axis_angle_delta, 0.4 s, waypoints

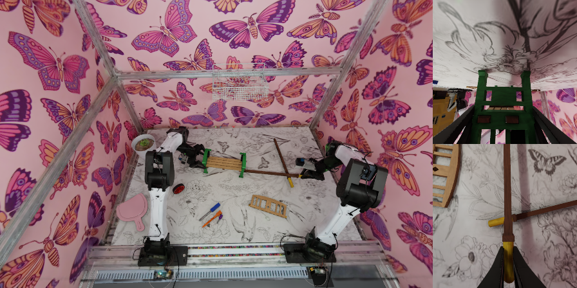R 330 -365 69, 7 45 -89, 98 -17 -1, 14. L 437 137 65, -11 -71 -70, 99 -16 0, 80. Camera -125 71 887, 64 0 -77, -2 -100 -2

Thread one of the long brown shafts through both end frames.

right position: 1.5 5.8 -0.2; rotation: 0.48 -0.32 0.82 0.4; gripper: 0.0
left position: -0.1 0.1 0.0; rotation: 0.46 -0.60 -0.65 0.2; gripper: 3.9
